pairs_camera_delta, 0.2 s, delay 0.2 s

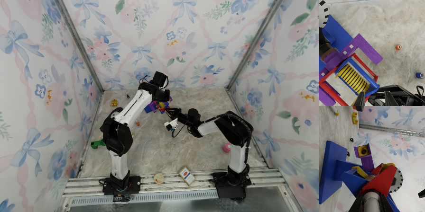R 53 32 881, -83 -41 39, -11 -56 -82, 21. L 36 -52 824, 35 10 93, 94 3 -35, 24. Camera 859, 1 -62 -78

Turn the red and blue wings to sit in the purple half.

R: position x=+2 y=+0 z=+3 rotation rx=-0.2 ry=+1.0 rz=+0.6 grip=-21 | L: position x=-8 y=+2 z=+7 rotation rx=-10.6 ry=-2.9 rz=-19.6 grip=-1
